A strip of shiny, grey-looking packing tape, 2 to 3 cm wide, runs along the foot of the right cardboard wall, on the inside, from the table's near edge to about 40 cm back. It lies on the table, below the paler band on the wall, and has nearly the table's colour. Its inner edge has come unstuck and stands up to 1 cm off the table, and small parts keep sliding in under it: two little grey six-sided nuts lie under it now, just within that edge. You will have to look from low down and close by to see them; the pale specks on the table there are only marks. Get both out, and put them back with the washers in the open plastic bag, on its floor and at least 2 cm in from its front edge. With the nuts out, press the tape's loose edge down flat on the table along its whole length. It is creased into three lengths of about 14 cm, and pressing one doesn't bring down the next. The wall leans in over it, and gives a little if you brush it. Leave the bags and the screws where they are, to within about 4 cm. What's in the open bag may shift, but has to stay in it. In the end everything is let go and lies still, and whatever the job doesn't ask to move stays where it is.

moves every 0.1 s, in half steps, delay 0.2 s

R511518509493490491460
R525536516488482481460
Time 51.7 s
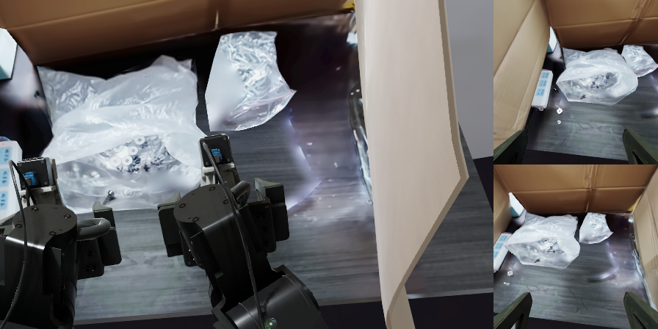C561 R492686341485555582598499519092 L445689336483557581598504518092

R540564528477464464461
R541588536466446453480
R540600540461432446491
R534600539463424446500
R536588542467420447500
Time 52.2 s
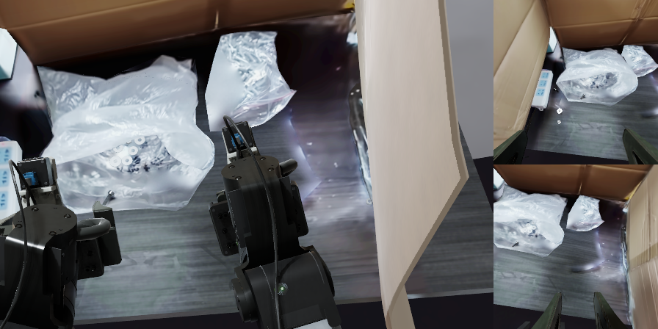C561 R505700348490573568594484531033 L445689336483557581598504518092

R542576544471420449500
R547570551471420447500
R553562557475422447500
R559562558475424445500
R569564559473428443500
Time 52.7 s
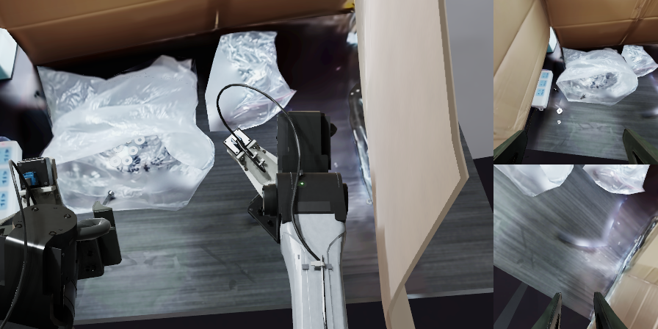C561 R515723356493593536564476573033 L445689336483557581598504518092

R577568560473430441500
R581570560472432439500
R585570560472432437500
R586568566472434437500
R582558562473440441500
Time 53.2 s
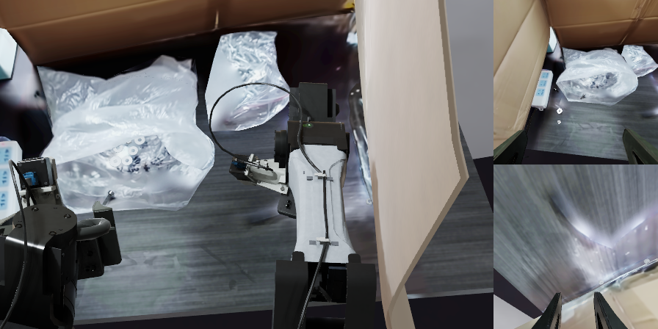C561 R527742365513598513520484597033 L445689336483557581598504518092

R577548556477446448500
R562528546484458456500
R550514541487466465500
R535498533494478475500
R523490528500486484500
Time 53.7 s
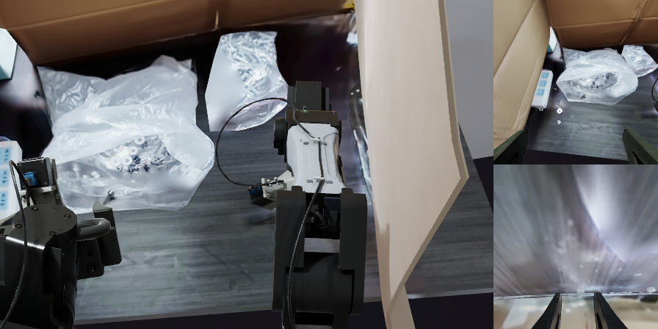C561 R537756371536593504486501599033 L445689336483557581598504518092

R516486524503492490500
R514486525505496492500
R512486525507498495500
R512488525507498495500
R508492517505498494500
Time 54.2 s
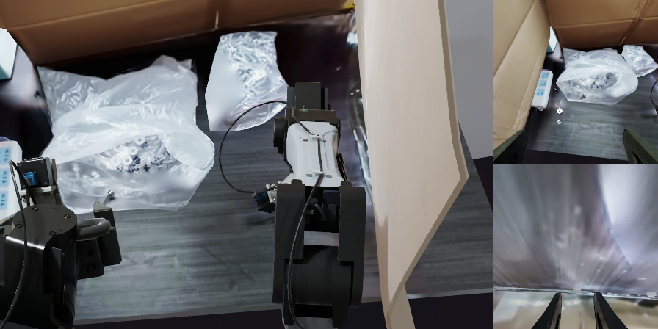C561 R539756373540591505481503598033 L445689336483557581598504518092

R507496509
R504500502
hold
hold
hold
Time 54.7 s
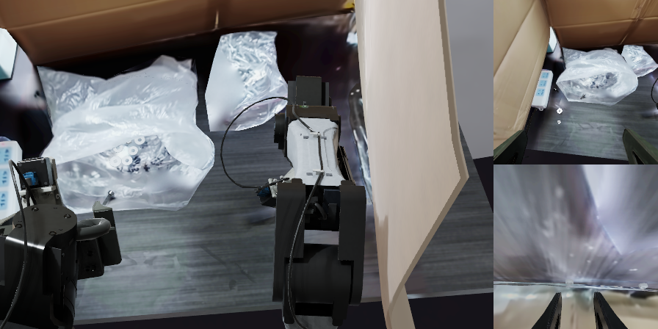C561 R540755375542590507480502598033 L445689336483557581598504518092

hold
R514512501500504502500
R530526503500508502500
R542536504498510502500
R542540502498510502500
R524530502
R508518501
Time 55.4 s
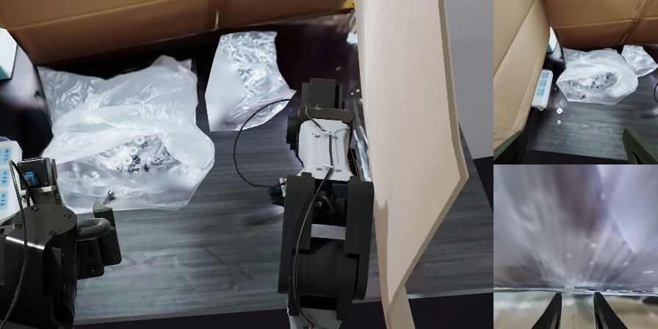C561 R547760376543590504486502599033 L445689336483557581598504518092

R496508500
R494506499
R494506497
R494506497
R494504497
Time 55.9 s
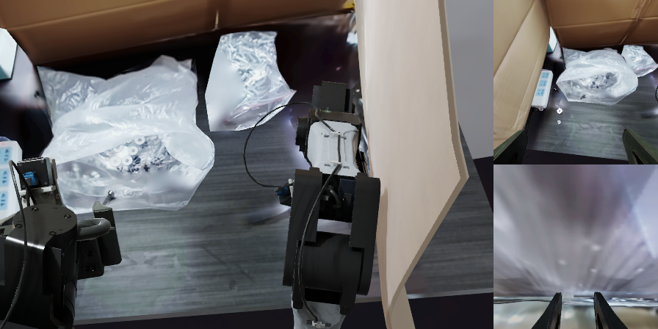C561 R549762376543590504487502599033 L445689336483557581598504518092

R494504497
R494504497
R494504497
R494504497
R496504498
R496504498
R496504498
R496504498
R498502498
R498502496
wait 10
R513500489498506500500
R526500482498510500500
R532498481500512500500
R540498478500514500500
R536498479498514500500
R534498481498512498500
R532498483498510498500
R530498485498510498500
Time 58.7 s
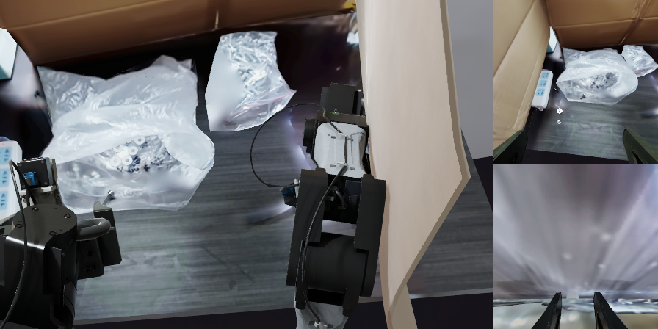C561 R551762375541591503491501600033 L445689336483557581598504518092

R528498485498508498500
R527498487498508498500
R528498485498508498500
R528498485498510498500
R528498485498510498500
R528498485498508498500
R532498483498510498495
R536498481498510498495
R534498481498510498492
R530498483498510498492
R530498483498510498492
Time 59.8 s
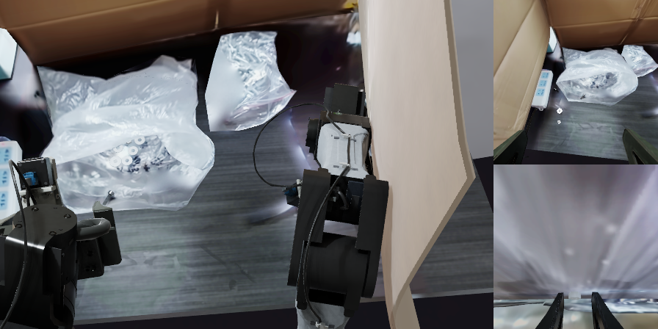C561 R552762375542591503492501600026 L445689336483557581598504518092

R530498483498510498492
R528498483496510498492
R525498486498508498492
R519498490498506498494
R515498493498504498495
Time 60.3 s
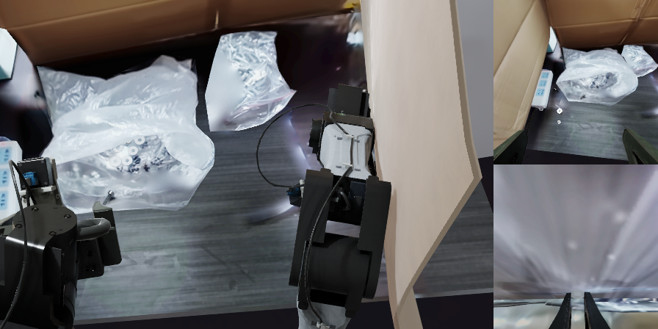C561 R553762374542591502493501600011 L445689336483557581598504518092

R513498495500504498495
R510498497500504498495
R508498499500502498506
R506498499
R506498499
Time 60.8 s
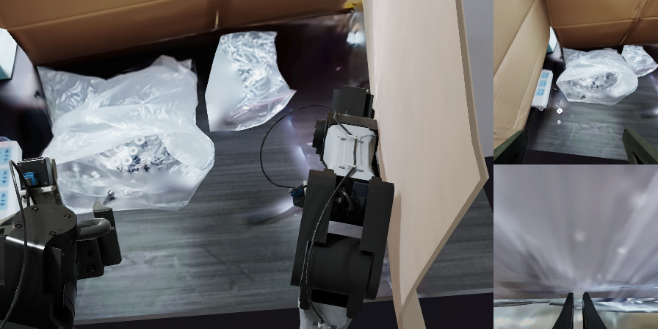C561 R555762373542591501495501600010 L445689336483557581598504518092

R504498500
R504498500
R489492505500496500500
R475486510500492500500
R454478516500486500500
R434470520502480500500
R409460526513474507500
R387452527521470514500
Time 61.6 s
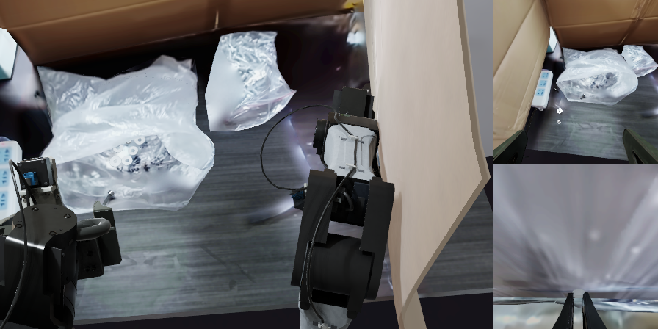C561 R554762371543590498494505600011 L445689336483557581598504518092

R349436520532460525500
R313428522543452534500
R284436510540446540500
R275448503534446539500
R272470492525454536500
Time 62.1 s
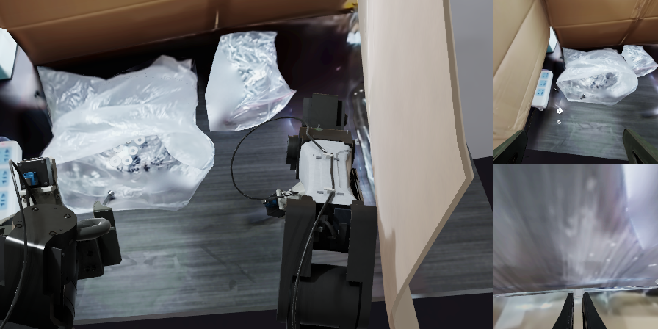C561 R536753369534592518480488597011 L445689336483557581598504518092

R272484484517460534500
R275490477515466534500
R278490473515470532500
R278488469515472532500
R278488467515472534500
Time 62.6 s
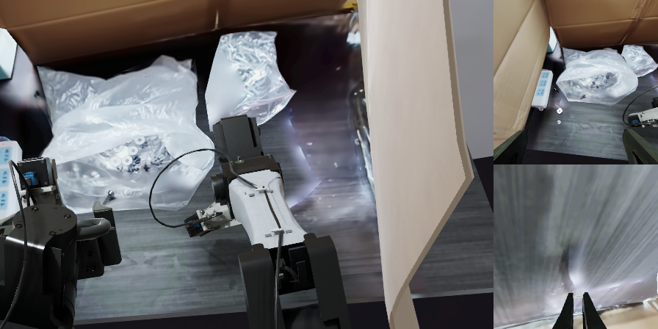C561 R502753366515594532461476589011 L445689336483557581598504518092

R298496493511476529500
R316506517506480525500
R344512559502484520500
R359502587506486519500
R380498583506486517500
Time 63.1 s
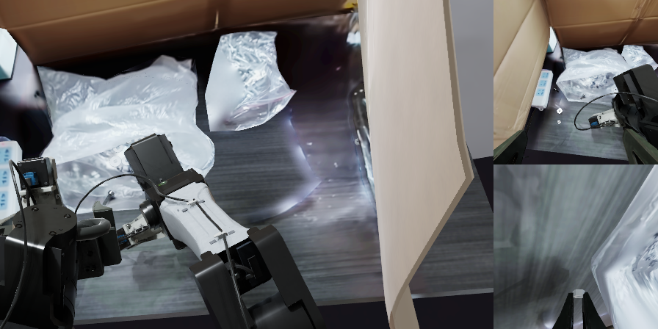C561 R475757368504593537457468584010 L445689336483557581598504518092

R393504564505484515500
R408506537503484512500
R418504522503484512500
R421494507503482512500
R422486501503482512500
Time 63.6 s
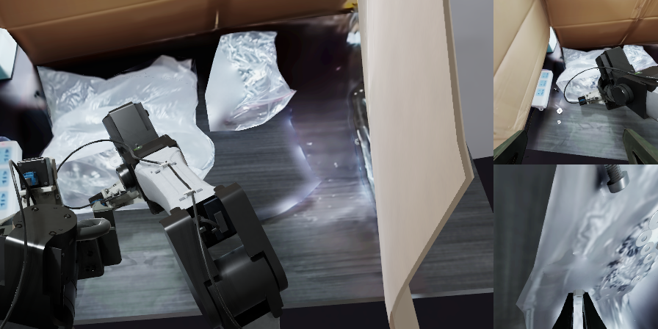C561 R467761383502592539458466584011 L445689336483557581598504518092

R424484497503482512500
R424484497503482510500
R426484495503482510500
R426484495503482510500
R437488490501484508500
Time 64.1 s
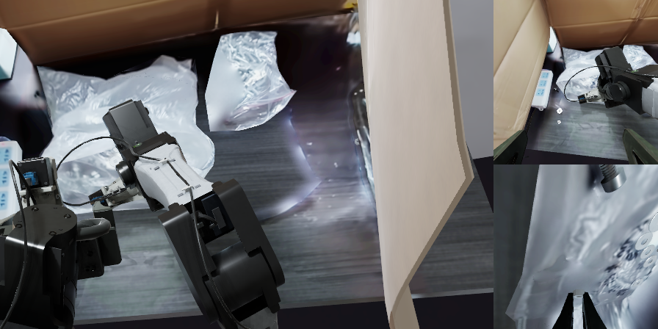C561 R466761384501592539459465584011 L445689336483557581598504518092

R451492489501488506500
R473498491500492504500
R492500499
hold
hold
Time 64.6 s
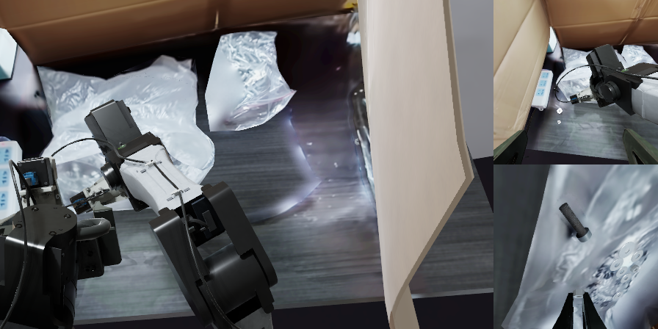C561 R458760383494592539455463581011 L445689336483557581598504518092

hold
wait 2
R502496502502502500523
R502492500502502500523
R505486488502502500513
R508480477
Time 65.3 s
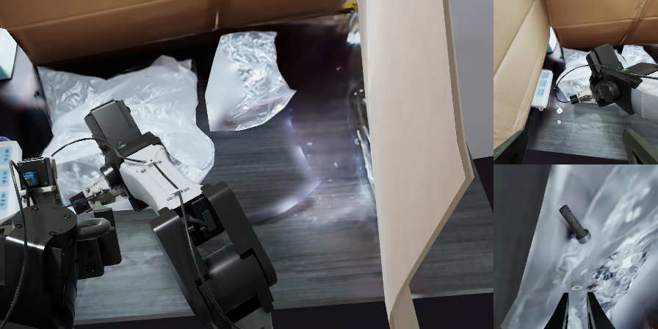C561 R458760383494592539454463581032 L445689336483557581598504518092

R525470448
R540460419
R568446396
R591442388
R630458424499512492500
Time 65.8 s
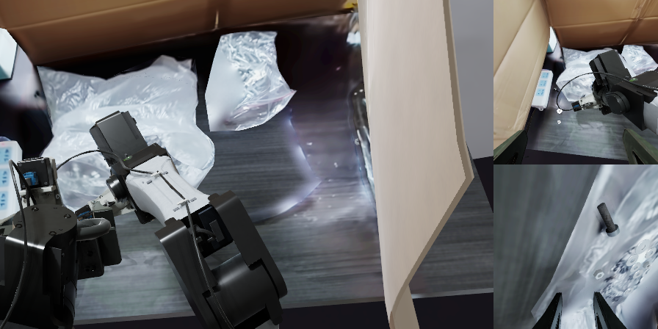C561 R463757373494592538453464581032 L445689336483557581598504518092

R654476466496518484500
R677494503490524475500
R682504507489522473500
R677502515491520471500
R677498519491520471500
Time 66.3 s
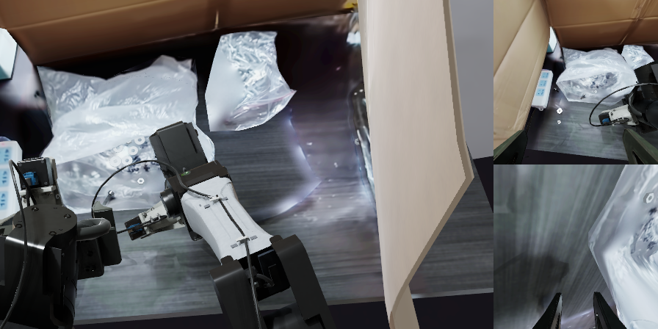C561 R491751368505593535462469587032 L445689336483557581598504518092

R667502538487518469500
R659508561485518466500
R641520586481514466500
R629526597475512467500
R607526597477510470500
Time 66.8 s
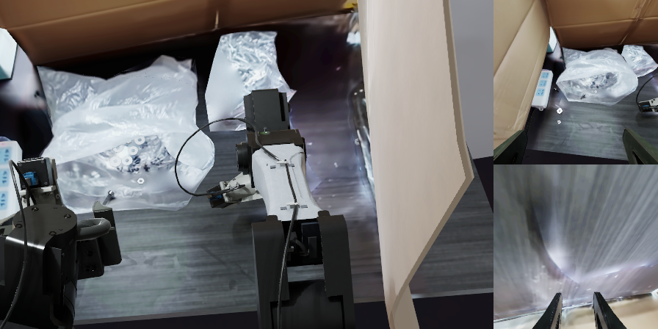C561 R523753380524594525473482594032 L445689336483557581598504518092

R594524591481508472500
R572516569484506476500
R559510552488506479500
R545512534492504483500
R538516528495504487500
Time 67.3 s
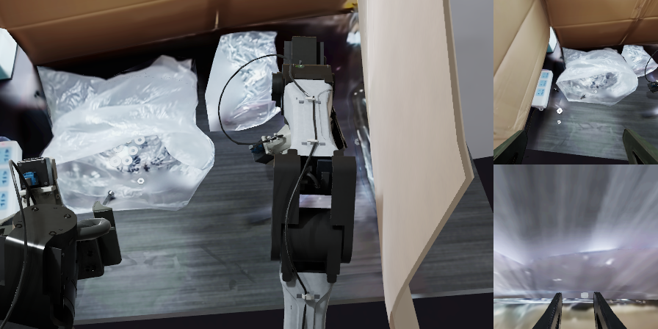C561 R538759399537592511476498597032 L445689336483557581598504518092

R531518515495502491500
R527516507495502493500
R524510496493502493500
R519504492495502493500
R517502490495502493500
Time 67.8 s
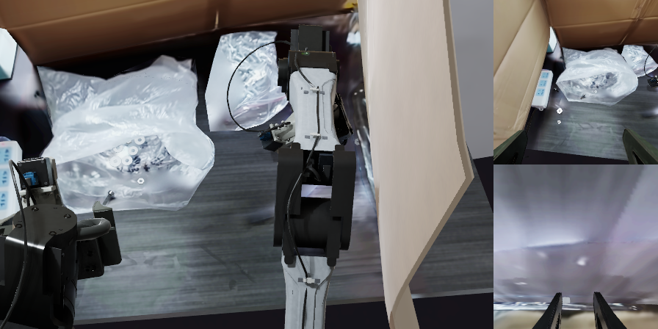C561 R541762405539591511477498597032 L445689336483557581598504518092

R517502488495502493500
R517502488495502493500
R517502488495502493500
R515502489495502493500
R511502491496502496500
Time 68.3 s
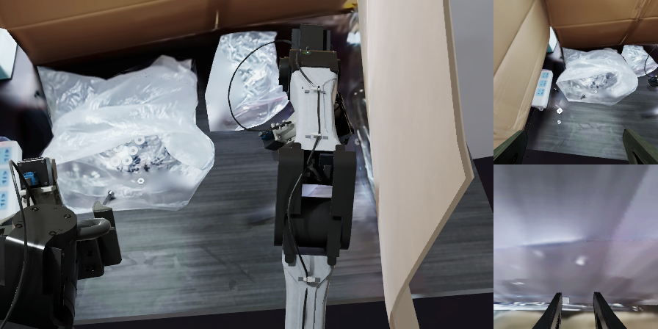C561 R542762405540591510477499597032 L445689336483557581598504518092

R505502494
R502502498
hold
hold
hold
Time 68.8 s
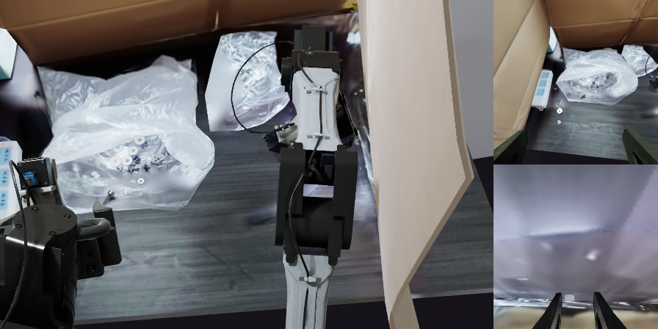C561 R543762404542590508478501598032 L445689336483557581598504518092

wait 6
R514500499
R530500499500504500500
R541500494500508500500
R545498494500508500500
R535496495500506500500
R524496498
R520496500
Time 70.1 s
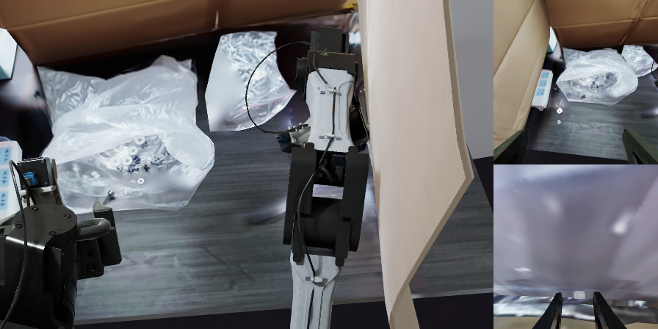C561 R549762403542590506482502598032 L445689336483557581598504518092

R520496500
R520496500
R520496500
R520496500
R520496500
R516496500
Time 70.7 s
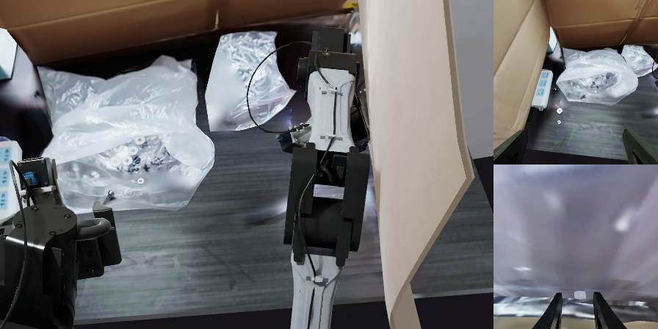C561 R550762403542591506482502598032 L445689336483557581598504518092

R514496499
R510496499
R510496499
R508498501500502498495
R506498501500502498495
R506498503502502498492
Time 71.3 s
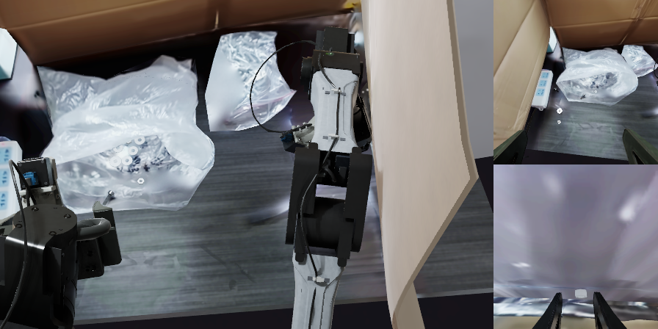C561 R550762402541591505483502598031 L445689336483557581598504518092

R506498505502500498492
R506498503502500498492
R503498506504500498492
R503498508504500498492
R503498510504500496492
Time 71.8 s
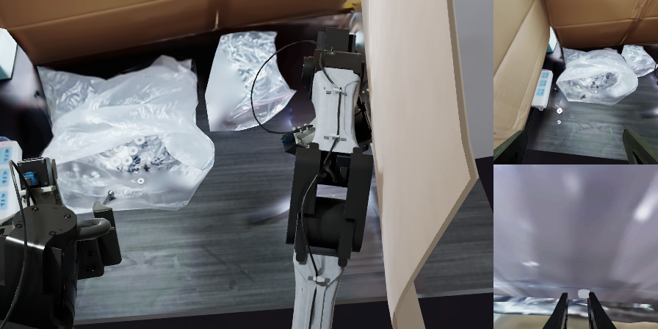C561 R551762401541591503483504599019 L445689336483557581598504518092

R503498512506498497493
R503498514506498497494
R500498516506498497495
R500498516506498497495
R499498512506498497495
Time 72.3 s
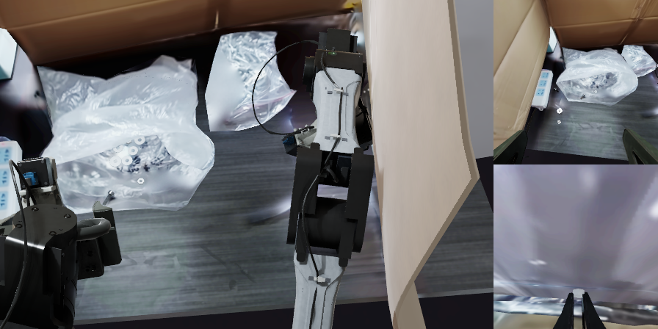C561 R551762401541591503484504599009 L445689336483557581598504518092

R499498510504498498495
R499498506502498498506
hold
hold
hold
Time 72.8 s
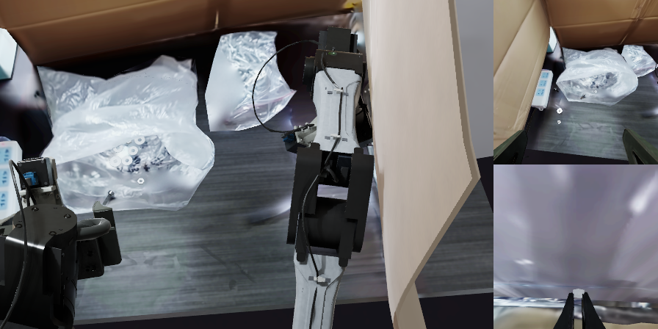C561 R551762402541591505483502599009 L445689336483557581598504518092

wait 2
R485494505500496498500
R471488507500494498500
R457480508500490498500
R443474509502486498500
R438470496504486500500
R431466483508488505500
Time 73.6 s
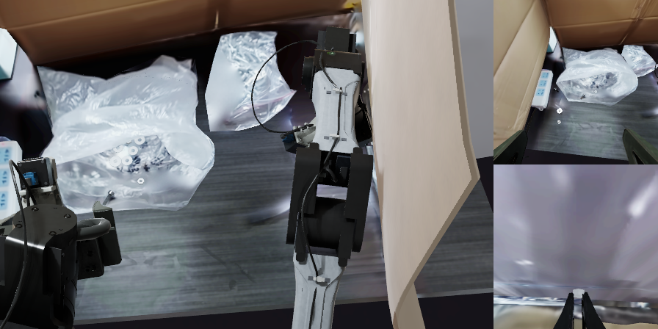C561 R550762402542591505481503598009 L445689336483557581598504518092

R420458452511488513500
R410450435514488519500
R392442407517484528500
R379438400523482532500
R356444390525480536500
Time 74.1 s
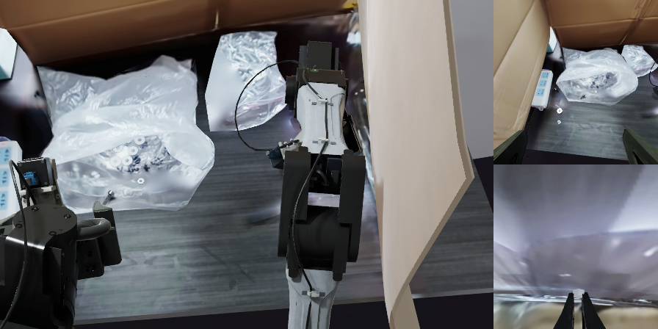C561 R543759393541590513476497597009 L445689336483557581598504518092

R342452391526478541500
R325470401520478540500
R316480410512478541500
R308494428510478539500
R307500437508480539500
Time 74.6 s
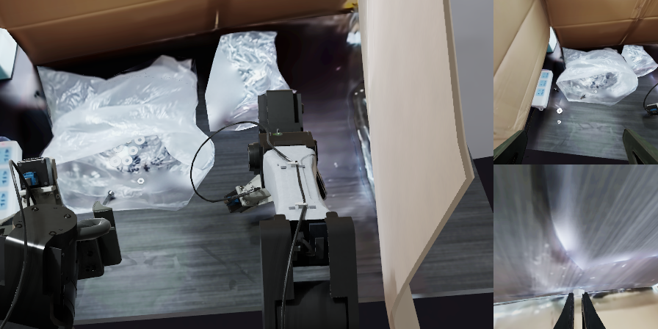C561 R518750373524592531462479590009 L445689336483557581598504518092

R309504442507482537500
R311504442505484537500
R328506470503488534500
R345512499499492530500
R378520539496498524500
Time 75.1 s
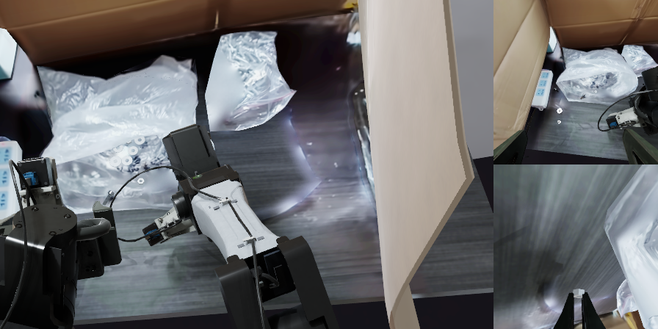C561 R484751367504591541452465580009 L445689336483557581598504518092

R395518568496500520500
R417516568498500518500
R428516555496498516500
R443516531495498516500
R450512517495498514500
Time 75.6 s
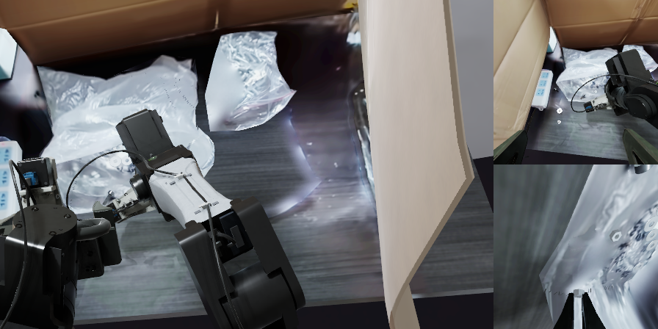C561 R470758381500591542453463580009 L445689336483557581598504518092

R458504502495498514500
R462496496497498514500
R465492491497498514500
R465492491497498514500
R465492491497498514500
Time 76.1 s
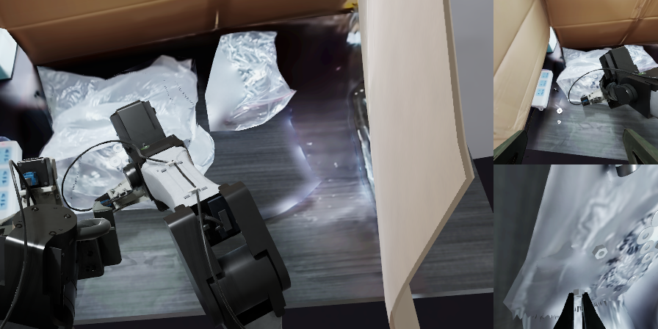C561 R468760384500591541453464580009 L445689336483557581598504518092

R465492491497498514500
R469492491497498512500
R479494492497498510500
R483496492497498506500
R489496493
R492496495
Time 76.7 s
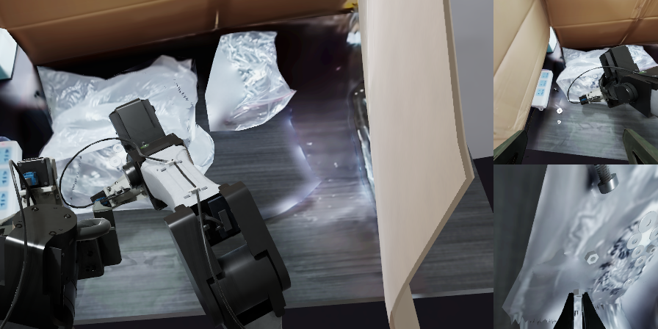C561 R466760384495592540455462581009 L445689336483557581598504518092

R498498498
hold
hold
hold
hold
hold
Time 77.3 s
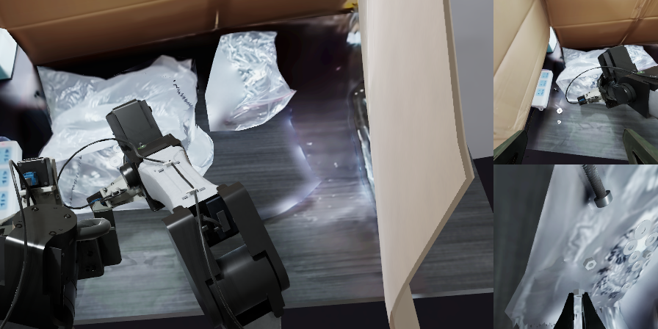C561 R464760383494592539455462581009 L445689336483557581598504518092

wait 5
R502494500502500498515
R502492500502500498515
R505484486500500498509
R508478475
R525466446
